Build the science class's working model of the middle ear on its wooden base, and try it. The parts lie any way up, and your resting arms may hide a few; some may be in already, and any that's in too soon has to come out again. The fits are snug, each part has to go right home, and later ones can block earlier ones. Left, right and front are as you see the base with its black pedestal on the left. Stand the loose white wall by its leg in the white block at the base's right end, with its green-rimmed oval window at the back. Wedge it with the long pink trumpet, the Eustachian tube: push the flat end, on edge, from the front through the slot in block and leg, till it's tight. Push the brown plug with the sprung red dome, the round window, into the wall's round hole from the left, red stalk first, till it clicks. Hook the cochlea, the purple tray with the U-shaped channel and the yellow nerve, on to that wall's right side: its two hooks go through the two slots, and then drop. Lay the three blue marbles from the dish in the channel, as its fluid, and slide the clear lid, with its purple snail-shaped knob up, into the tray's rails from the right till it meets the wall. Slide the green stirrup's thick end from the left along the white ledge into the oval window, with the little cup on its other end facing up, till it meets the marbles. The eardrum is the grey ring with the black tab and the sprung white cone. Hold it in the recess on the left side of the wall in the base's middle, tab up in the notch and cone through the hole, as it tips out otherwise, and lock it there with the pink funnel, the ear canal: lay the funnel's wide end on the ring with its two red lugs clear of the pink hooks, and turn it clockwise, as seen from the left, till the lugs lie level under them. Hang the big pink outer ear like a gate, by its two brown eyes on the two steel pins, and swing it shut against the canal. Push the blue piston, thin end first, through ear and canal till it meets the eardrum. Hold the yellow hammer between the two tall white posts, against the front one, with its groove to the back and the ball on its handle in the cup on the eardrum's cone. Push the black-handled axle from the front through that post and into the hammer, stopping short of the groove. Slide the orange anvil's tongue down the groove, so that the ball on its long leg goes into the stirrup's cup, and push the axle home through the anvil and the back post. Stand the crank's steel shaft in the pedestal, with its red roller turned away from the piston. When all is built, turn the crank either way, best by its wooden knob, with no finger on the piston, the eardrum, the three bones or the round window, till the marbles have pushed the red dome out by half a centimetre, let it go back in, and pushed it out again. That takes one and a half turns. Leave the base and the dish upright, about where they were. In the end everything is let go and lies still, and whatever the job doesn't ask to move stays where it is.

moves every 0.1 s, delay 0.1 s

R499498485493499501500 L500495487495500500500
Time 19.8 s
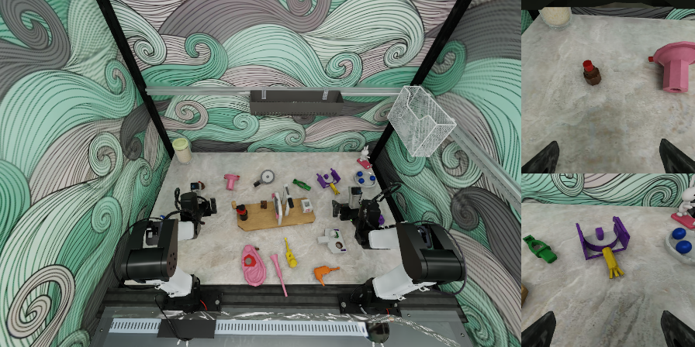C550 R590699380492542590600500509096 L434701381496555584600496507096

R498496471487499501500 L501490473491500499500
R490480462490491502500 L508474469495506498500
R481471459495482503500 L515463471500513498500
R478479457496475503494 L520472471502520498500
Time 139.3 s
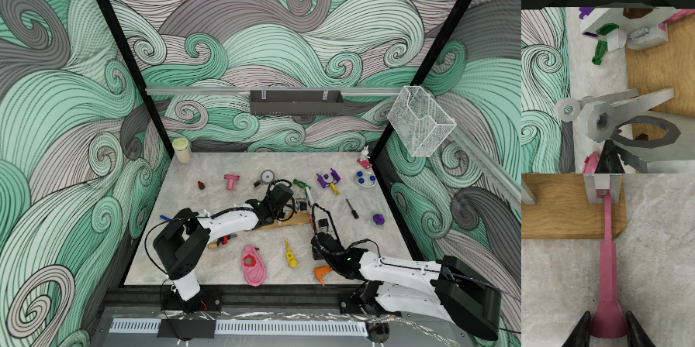C550 R557710338493573568599498513032 L518682371528564572502574433000

R495494505502499502490 L499506497
R494494505502499502490 L499506497
R494494505503499503490 L499506497
R494494505502499503490 L499506497
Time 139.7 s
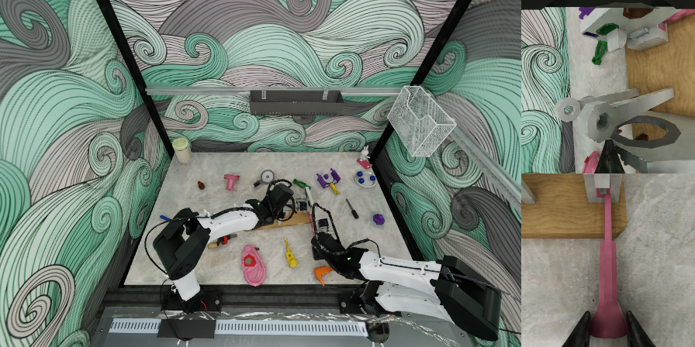C550 R557710338492573568599498514032 L518682371528564572502574433000

R494494505503499503490 L499506497
R495495500502499502490 L499506497
R496495495501499502490 L499506497
R496495495 L499506497
R497495492 L499506497
R500496489 L499506497
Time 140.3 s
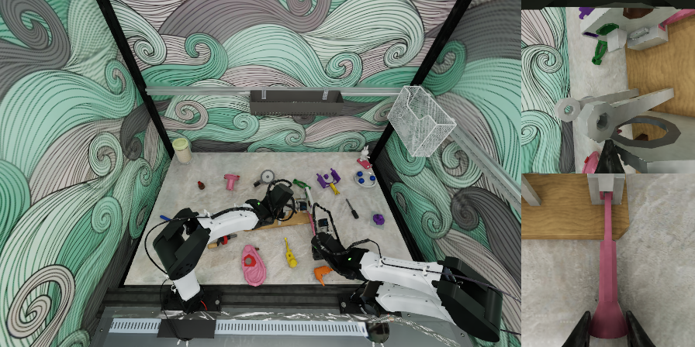C550 R556709338491573568599499515032 L518682371528564572502574433000

R502498490 L499506497
R507501491 L499506497
R509504492498502497490 L499506497
R509504495497502497490 L499506497
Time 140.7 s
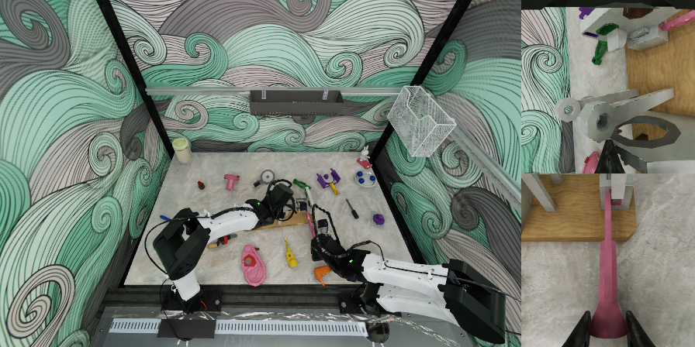C550 R554707337487571569599502516032 L518682371528564572502574433000

R509504498498502497490 L499506497
R508503501498502497490 L499506497
R506503502498501497490 L499506497
R504504501498501497490 L499506497
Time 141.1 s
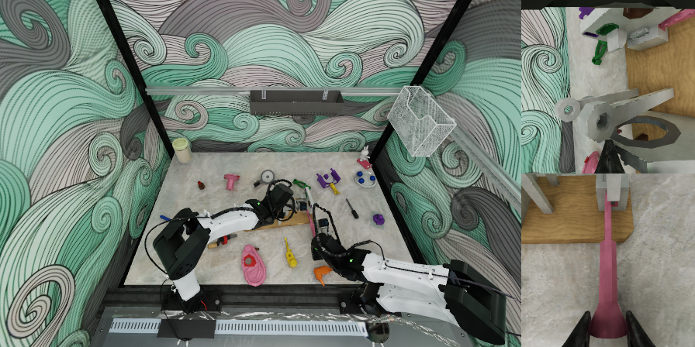C550 R555706338489571569599502514032 L518682371528564572502574433000

R503504498498500497490 L499506497
R503503498 L499506497
R503502498 L499506497
R503502498 L499506497
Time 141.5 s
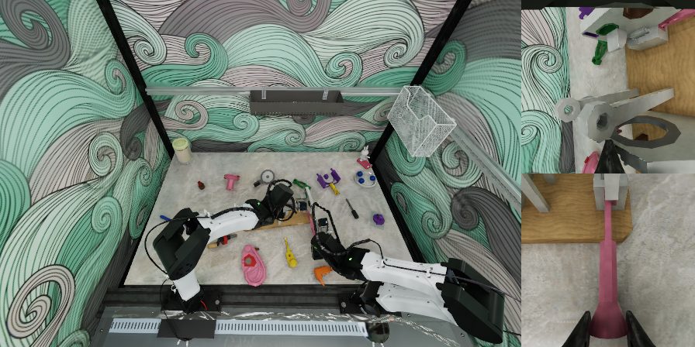C550 R555707338489572569599501514032 L518682371528564572502574433000

R503502498 L499506497
R503502498 L499506497
R503502498 L499506497
R503502498 L499506497
R503502498 L499506497
R503502498 L499506497
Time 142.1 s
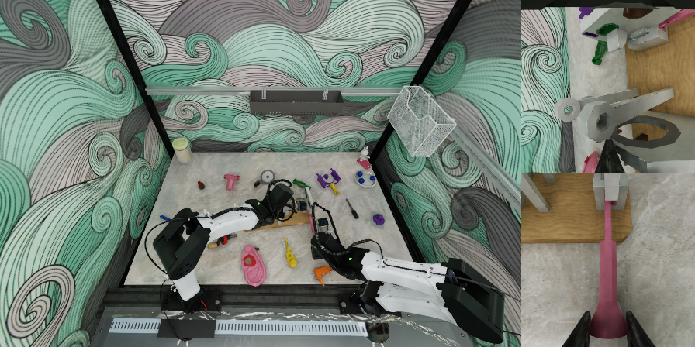C550 R555707338490572568599501514032 L518682371528564572502574433000

R502502499 L499506497
R502502499 L499506497
L499506497
L499506497
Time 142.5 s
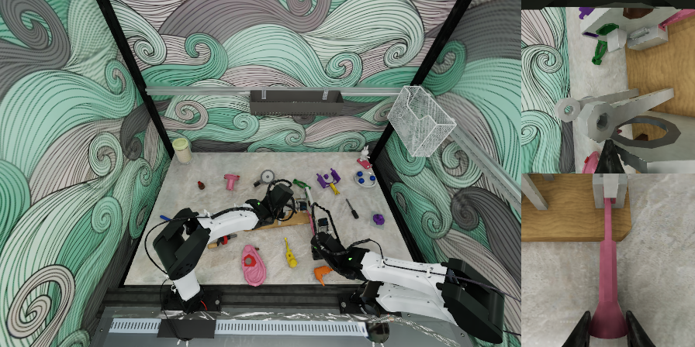C550 R555707338490573568599500514032 L518682371528564572502574433000

R502501500 L499506497
R502502500 L499506497
R502502500 L499506497
R501502499 L499506497
R501502499 L499506497
R501502499 L499506497
R501502499 L499506497
R501502499 L499506497
R501502499 L499506497
R501502499 L499506497
L499506497
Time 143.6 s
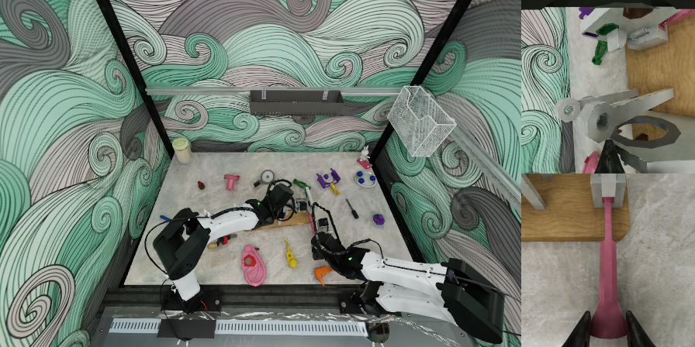C550 R556708338491573568599500514032 L518682371528564572502574433000

L499506497
L499506497
L499506497
L499506497
R498499500 L499506497
R497499500 L499506497
R498499500 L499506497
R498499501 L499506497
